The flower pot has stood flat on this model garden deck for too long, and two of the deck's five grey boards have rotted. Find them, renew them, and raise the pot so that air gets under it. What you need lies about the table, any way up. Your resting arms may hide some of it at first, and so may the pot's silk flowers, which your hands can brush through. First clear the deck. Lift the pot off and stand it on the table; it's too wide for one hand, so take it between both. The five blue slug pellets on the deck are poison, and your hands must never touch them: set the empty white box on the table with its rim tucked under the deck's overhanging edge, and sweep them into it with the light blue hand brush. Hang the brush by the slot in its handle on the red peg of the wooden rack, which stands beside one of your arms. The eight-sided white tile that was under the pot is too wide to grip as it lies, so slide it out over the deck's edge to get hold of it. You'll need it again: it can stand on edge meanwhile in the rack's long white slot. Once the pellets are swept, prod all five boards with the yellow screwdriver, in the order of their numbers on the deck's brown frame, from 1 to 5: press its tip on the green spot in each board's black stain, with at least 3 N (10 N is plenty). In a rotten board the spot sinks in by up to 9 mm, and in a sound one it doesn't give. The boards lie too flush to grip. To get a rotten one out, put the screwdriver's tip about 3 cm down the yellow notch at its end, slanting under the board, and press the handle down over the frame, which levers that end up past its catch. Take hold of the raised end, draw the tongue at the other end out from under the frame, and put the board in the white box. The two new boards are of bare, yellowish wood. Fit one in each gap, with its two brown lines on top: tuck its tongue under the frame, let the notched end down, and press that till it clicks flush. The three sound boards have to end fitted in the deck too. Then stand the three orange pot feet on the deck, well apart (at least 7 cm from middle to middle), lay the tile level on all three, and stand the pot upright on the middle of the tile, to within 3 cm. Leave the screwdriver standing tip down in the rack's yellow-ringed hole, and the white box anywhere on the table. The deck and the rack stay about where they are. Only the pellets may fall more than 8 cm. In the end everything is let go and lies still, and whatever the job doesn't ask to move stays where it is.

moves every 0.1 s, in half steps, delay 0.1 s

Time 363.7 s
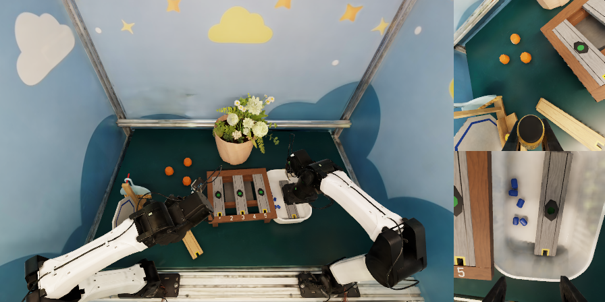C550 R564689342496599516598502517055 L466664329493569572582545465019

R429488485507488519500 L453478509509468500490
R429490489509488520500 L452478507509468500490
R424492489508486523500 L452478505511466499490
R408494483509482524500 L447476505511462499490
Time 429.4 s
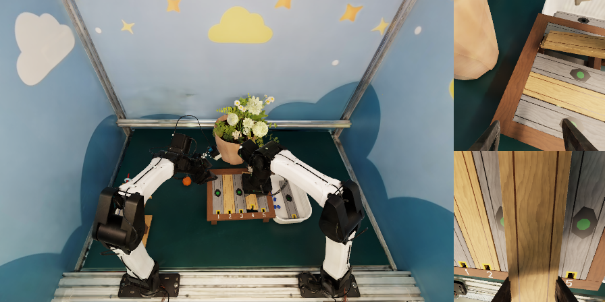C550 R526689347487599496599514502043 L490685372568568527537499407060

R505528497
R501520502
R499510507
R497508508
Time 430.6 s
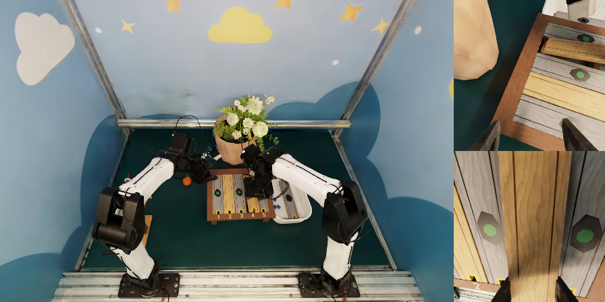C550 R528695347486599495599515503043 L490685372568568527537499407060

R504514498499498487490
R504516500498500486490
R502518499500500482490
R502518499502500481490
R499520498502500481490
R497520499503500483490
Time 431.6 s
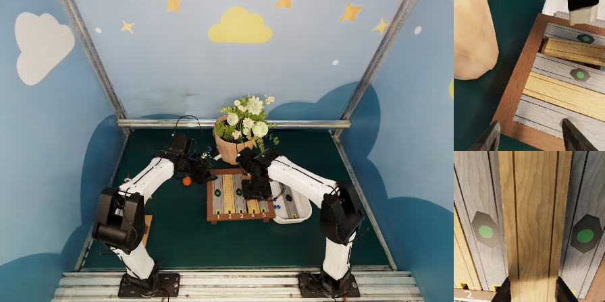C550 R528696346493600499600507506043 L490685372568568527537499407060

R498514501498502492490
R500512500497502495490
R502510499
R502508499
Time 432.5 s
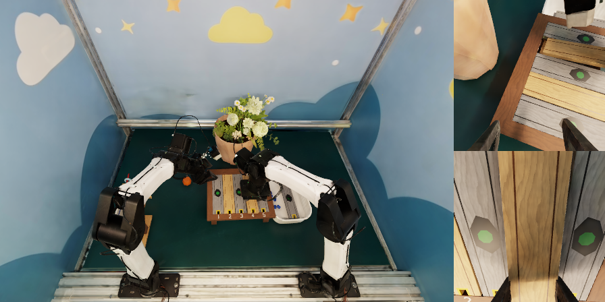C550 R528697347496600499600504505043 L490685372568568527537499407060

R503504496
R502502495
R502502495
R503502496
R503502496
hold
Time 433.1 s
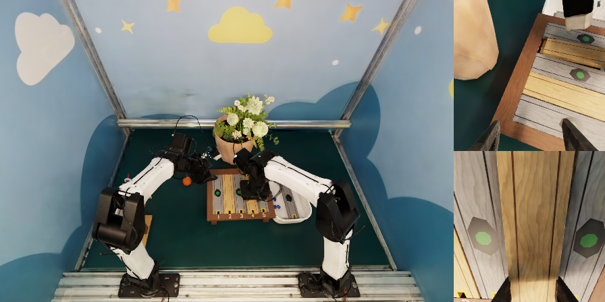C550 R528698347497600499600504505043 L490685372568568527537499407060

hold
hold
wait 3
R501498497499500498516
R501498497499500498516
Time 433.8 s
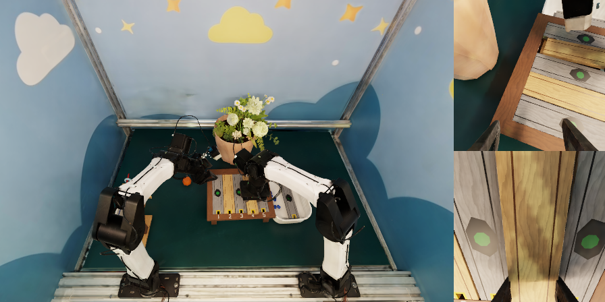C550 R528698347497600499600503505043 L490685372568568527537499407060

R502498499499500498514
R498496505
R495494509
R493494508
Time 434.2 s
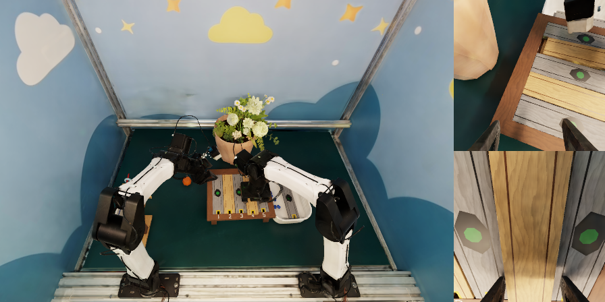C550 R529699345498600496600502505057 L490685372568568527537499407060

R493464503506500504500
R496434500510500502500
R497432475523500502481
R499442450536500501481
R501458451533500500490
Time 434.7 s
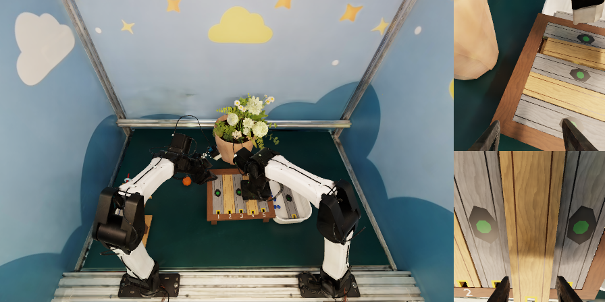C550 R528695345498600498600502505049 L490685372568568527537499407060

R498468463537502503480
R496480482539506504480
R502490481538506502490
R494482483535504504500
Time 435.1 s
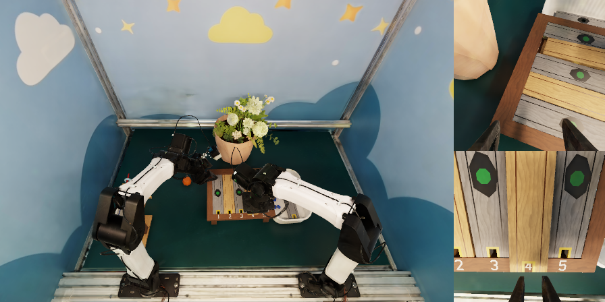C550 R529692334501599511600498507020 L490685372568568527537499407060

R488476499530504508500
R493482508526506508494
R495490509521506508494
R495494504519504507500
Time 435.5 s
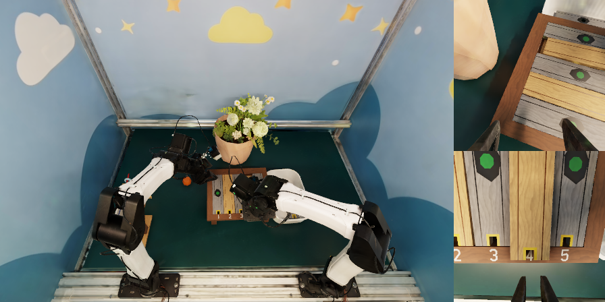C550 R530693329502598521600496507015 L490685372568568527537499407060

R492494502519502507500
R492492502517502508500
R492492502517502508500
R492488506517502508500
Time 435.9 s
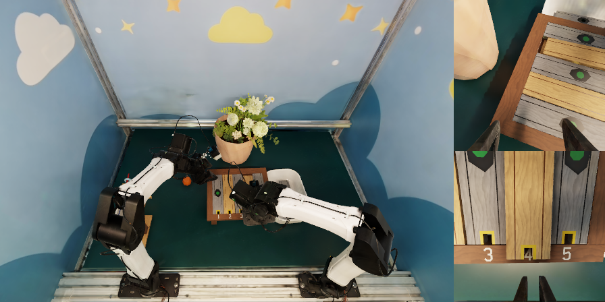C550 R530695328503597523600495506014 L490685372568568527537499407060

R491484509515502508500
R493480512513502509500
R493480512513502509500
R494480511512500507500
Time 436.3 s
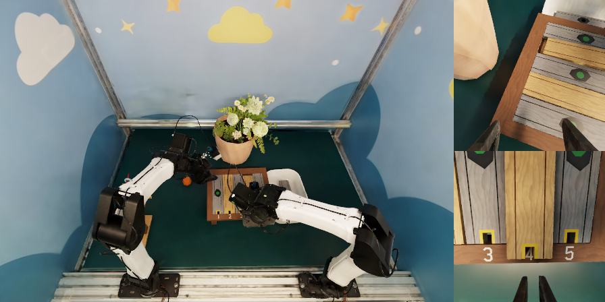C550 R530696327503597525600496506014 L490685372568568527537499407060

R496480511512500507500
R495482509510500507500
R496490506506500504500
R497498504
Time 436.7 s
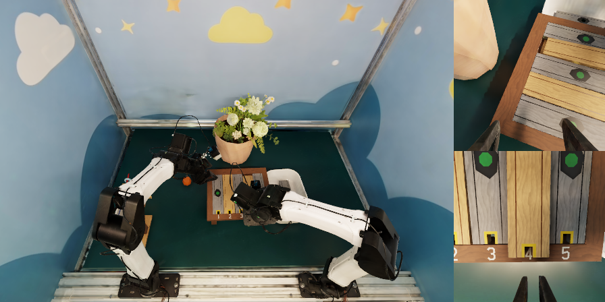C550 R530694328501596529600498505014 L490685372568568527537499407060

hold
hold
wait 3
R500510500 L472510506495494509500
R500520500 L444520513491490518500
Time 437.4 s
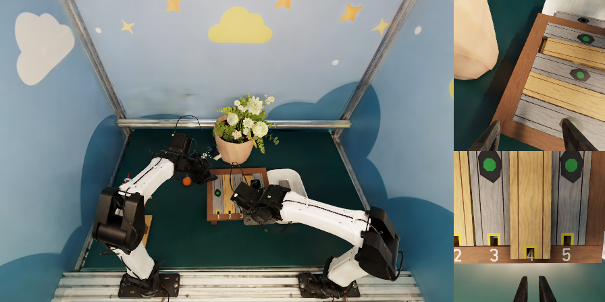C550 R529693328500595530600498505014 L490685372568568526537499407060

R498524501 L427526519488486521500
R496526502 L417526526489486525500
R495526504 L414522525493488528500
R495526504 L422518521493490528500
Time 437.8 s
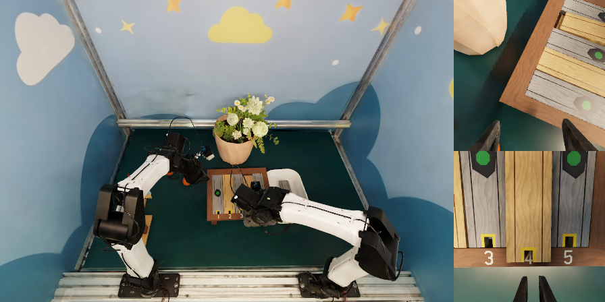C550 R530696328500595530600498505014 L479690374559576526545495411060

R495520504 L418520523491490528500
R495514504 L415522522491490528500
R495510504 L417522521491490528500
R498510510 L416528519489488529500
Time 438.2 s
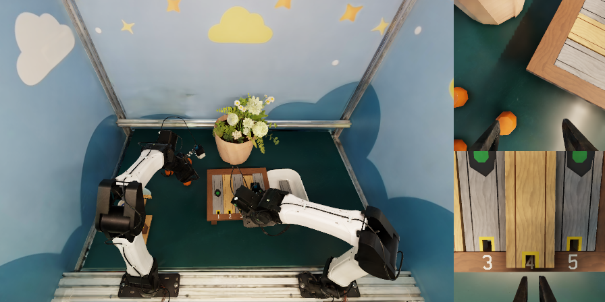C550 R529698328499595531600499505014 L467695378548584525551496414060

R499510516 L417532521489490529500
R499510516 L439522515493492523500
R496506520 L463530511496496515500
R496502524 L486536509501500511500
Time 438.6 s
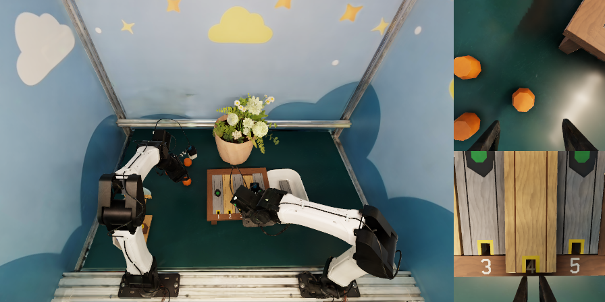C550 R529699329500595530600498505014 L456700380536590522557497418060

R494500529 L493528510503502505500
R491496533 L495524509
R487496535 L495510509
R488498536 L497502508
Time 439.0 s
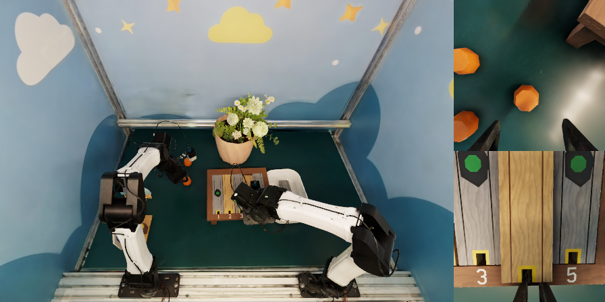C550 R530699332501595530600497504014 L455704380535591521558497418060

R489498527 L496502506
R490498520 L495502504
R489496501 L497502504
R491496485
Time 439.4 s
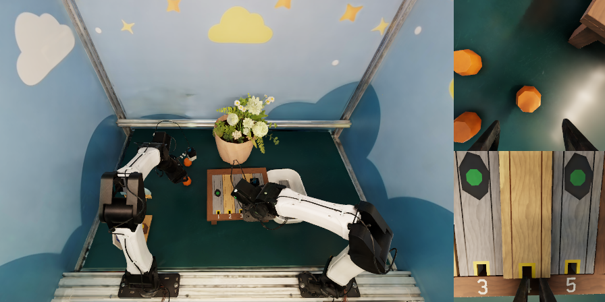C550 R530699334501595530600497505014 L455704381534591522557498418060

R492494473
R496494462
R500484471
R503472488
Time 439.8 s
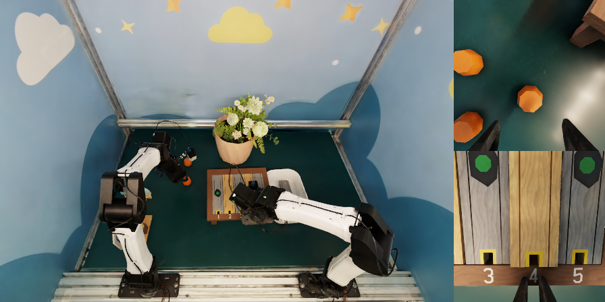C550 R528699330500595530600498506014 L455704381534591523557499418060

R504464500
R503458505
R500460529
R500468548
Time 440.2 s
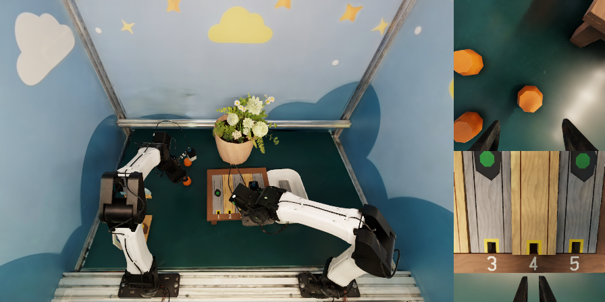C550 R528697329500595530600498506014 L455704381534591523557499418060

R500482562
R497498565
R495516542496494497500
R493524523495494498500
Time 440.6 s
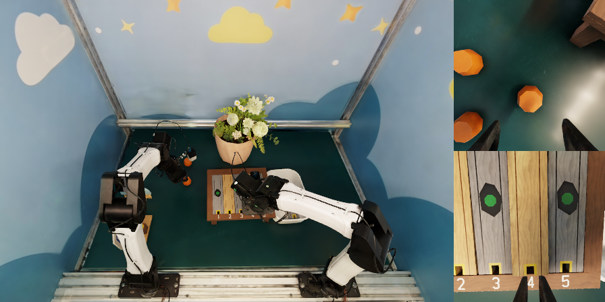C550 R529693337500595532600499503014 L455704381534591523557499418060

R491526509496494502500
R489532505496494502500
R498538496493496499500
R504540489487496495500
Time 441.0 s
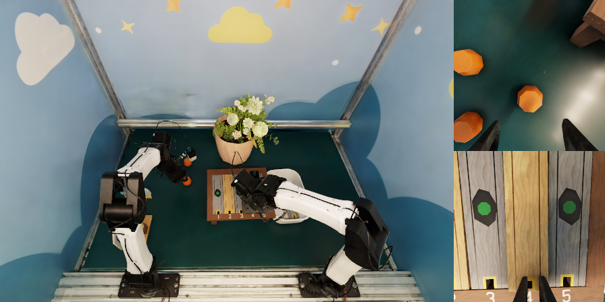C550 R529697340501595531600497504014 L455704381534591523557499418060

R507538486484496494500
R509540481483496492500
R508534483486496493500
R507528486487496495500
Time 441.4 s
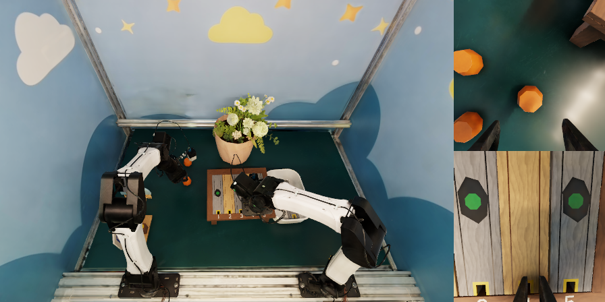C550 R530700339503596529600496504014 L455704381534591523557499418060

R504502494495498498500
R501480497502498499500
R496464502507498501500
R497464504507498501500
R494452507511498504500
R493446512511500506500
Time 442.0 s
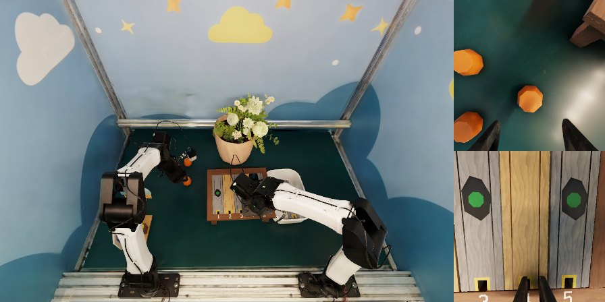C550 R530698339503595530600495505014 L455704381534591523557499418060

R493446512511500506500
R492450511511500504500
R495458509511500504500
R496460506508500503500
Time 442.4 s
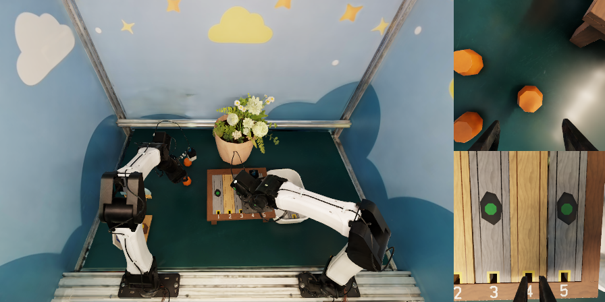C550 R529693340501594535600497505014 L455704381534591523557499418060

R496460506509500505500
R495460509509500505500
R495462509509500505500
R494466507506500504500
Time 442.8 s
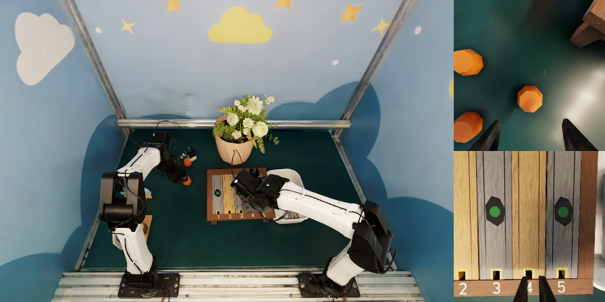C550 R529691340501593537600497505014 L455704381534591523557499418060

R496472506504500505500
R495474504
R495476504
R495478504
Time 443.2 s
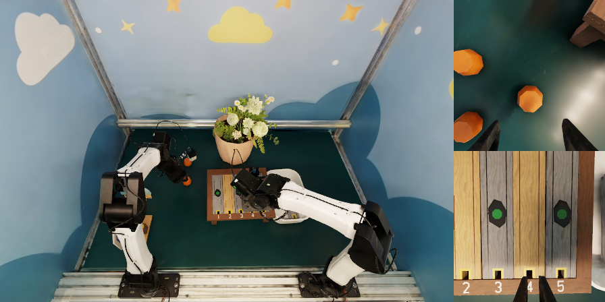C550 R529689341501592538600497505014 L455704381534591523557499418060

R495478504
R497480504
R499488503
R500496500
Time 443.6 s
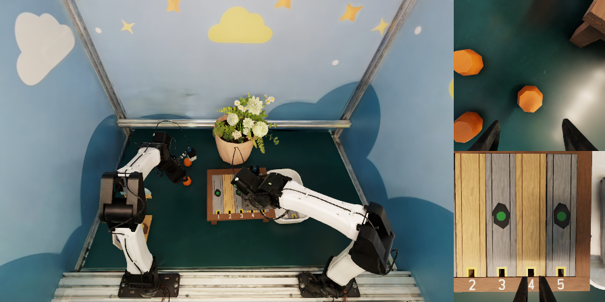C550 R528687341499592539600498505014 L455704381534591523557499418060

hold
hold
hold
hold
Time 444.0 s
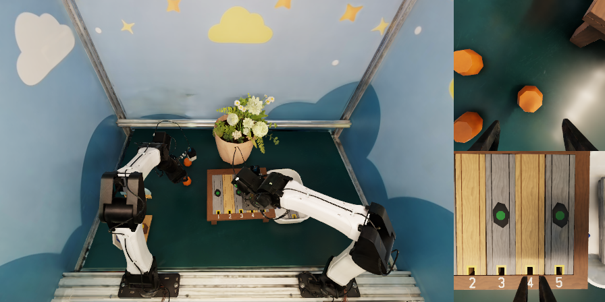C550 R528686341499592539600498505014 L455704381534591523557499418060

R514496507504486503512 L504522503
R528490513507470506512 L507542506
R538486515511458508518 L508562507
R540486519511450508512 L511570510
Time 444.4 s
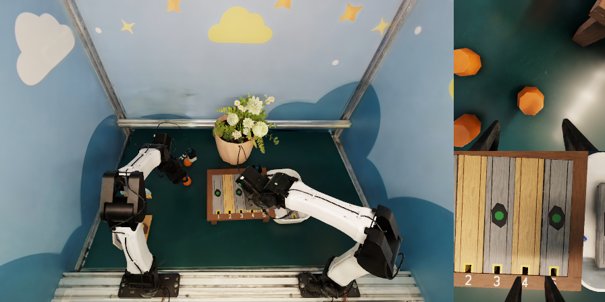C550 R532685342496591541599499511028 L455708381534592522557499418060

R526488519511444510518 L516566515
R520492519510440511512 L516562519
R519494518510436511518 L513538518507498501500
R518492516512434512512 L507518514505498502500
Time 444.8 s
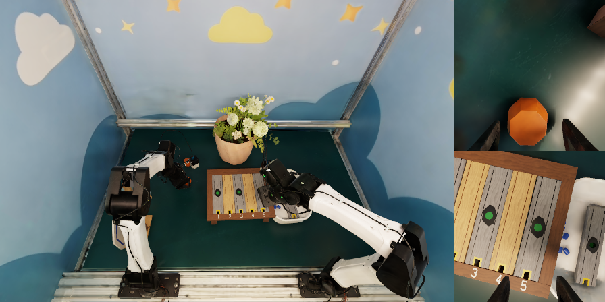C550 R541681345483589544595502531051 L457719381534592520556497417060

R515490513512434512518 L503502512505498502500
R512488512513432514513 L503504505
R512488512513432514518 L502504504501498502460
R513490509513432514512 L502504504501498502460
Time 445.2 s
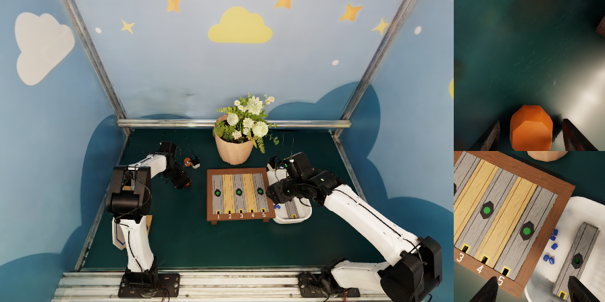C550 R549679349470585542585504553075 L457720383534592522556499417051

R512490507514430516512 L501478502501498502460
R512486503512430516507 L501452502500500500464
R512486501512430516506 L500428500500500500464
R505486502509434515500 L500410504503500501464
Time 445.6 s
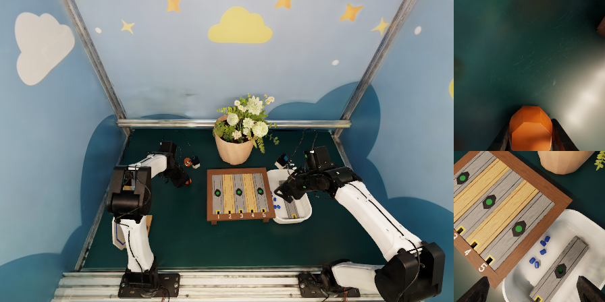C550 R556677352456582538569503573090 L457719382533592520557498418037

R496488497508444516500 L501410506
R497488495508446516500 L500426504506500499490
R499488494506450517500 L501444502
R504488498505454515500 L500458500
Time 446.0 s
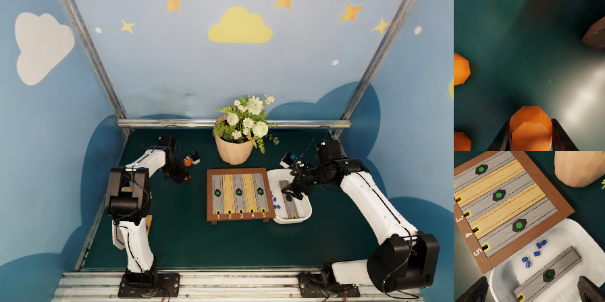C550 R560674354446578530550502587091 L457713383533592520557498418037

R495492494502464514500 L501460502
R493494490500468515500 L501460506508500498490
R492496488500472515500 L502462508508500498490
R497494493499474516500 L500470509506500499490
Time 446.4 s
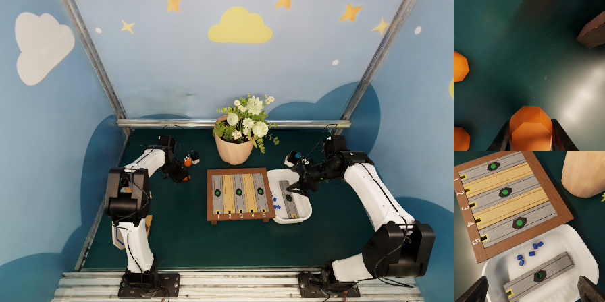C550 R562673356440576524536499593091 L457710382533592520557497418037

R500496496498476514500 L501486506
R500494496498474514500 L500500500
R497496495498476514500 L500506496
R491498491496482515500 L501506497
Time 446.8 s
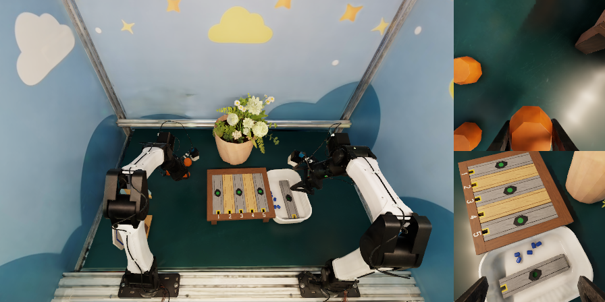C550 R565672357438575520527497596091 L457707383533592522557500418037

R488500488496488515500 L501506497
R484500490493492514500 L501506497
R485500492493494514500 L501506497
R486500493493496514500 L501506497
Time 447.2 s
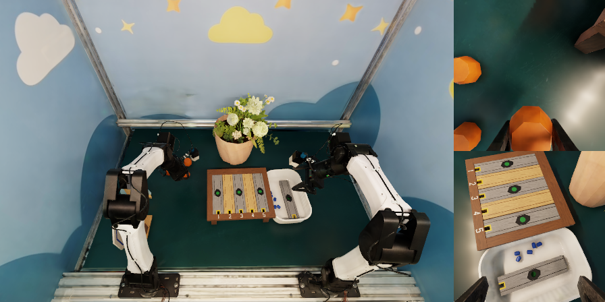C550 R565671356436575518522496597091 L457707383533592522557499418037

R487500495493496514500 L501506497
R489502496494498511500 L501504497
R492502497495498509500 L499504498
R495500498 L500504500
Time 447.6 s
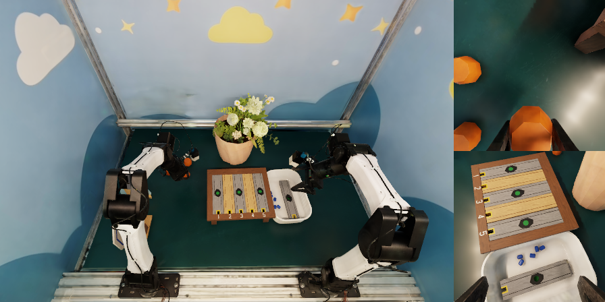C550 R564671356433572515521499598091 L457707383533592522557499418037

R496500497 L502504499
L500504500
L499504498
L499504498
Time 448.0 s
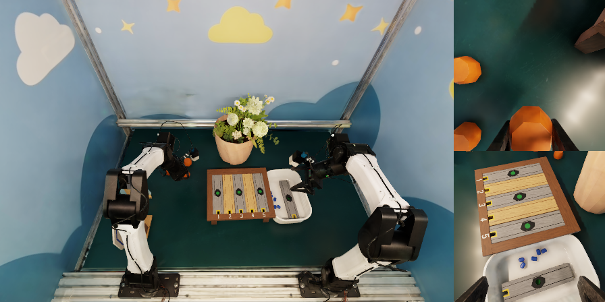C550 R563671356431571514521500598091 L457707383533592522557499418037

L500504500
L526466490500504500490
L553428482500508500490
L580398474500512500490
L595372476506514499490
L585382474506510499490
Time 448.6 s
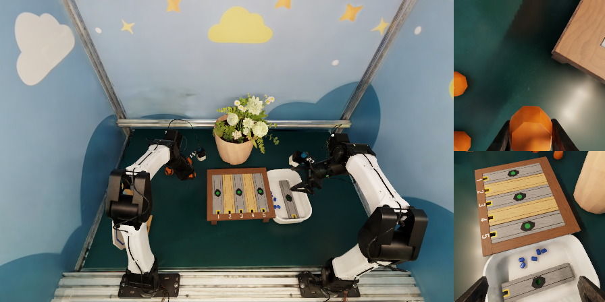C550 R563671356431571514521500598091 L464703381534592518553497415037

L572410471503508501490
L561434469499506503490
L536456479
L542458481500502504490
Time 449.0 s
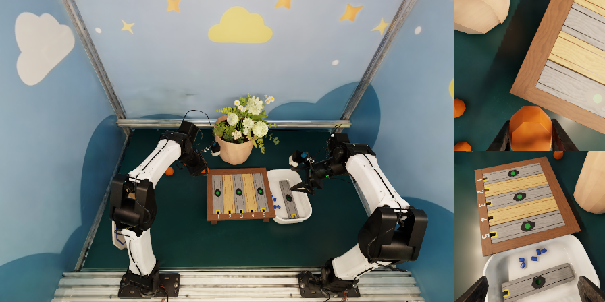C550 R563671356431571514521500598091 L481688376538591517545498411037

L551460481502504504490
L566454480504506503490
L552466484504506503490
L551476485502504504490
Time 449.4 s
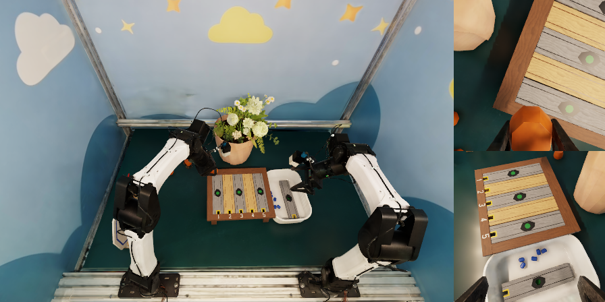C550 R563671356431571514521500598091 L491683372538591515540498409037

L553488486500504504490
L567488487502506504490
L555492490502506504490
L556500487502506504490
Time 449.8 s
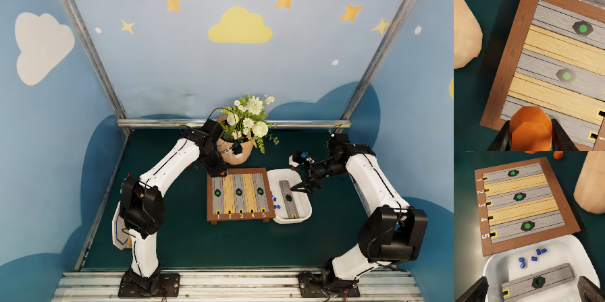C550 R563671356431571514521500598091 L501680368539591513536498407037

L558506491502506504490
L570512489502506504490
L555510494504504503490
L552522493504504503490
